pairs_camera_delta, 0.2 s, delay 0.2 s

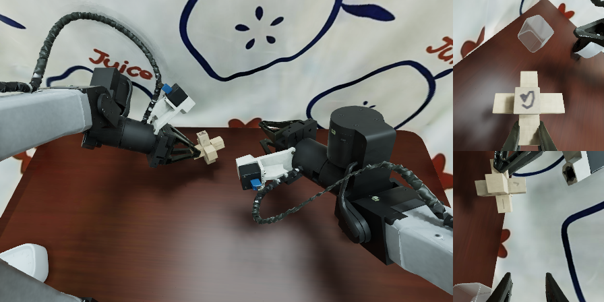R 73 -31 484, -56 -41 72, -12 -82 -57, 37. L -69 -1 533, 83 23 51, 38 45 -81, 19. Camera 552, -4 -53 -85

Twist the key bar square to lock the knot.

R: position x=+70 y=-7 z=-15 rotation rx=-2.0 ry=+5.5 rz=+8.0 grip=-1 | L: position x=+55 y=-14 z=-7 rotation rx=+6.4 ry=-2.8 rz=+1.3 grip=-19
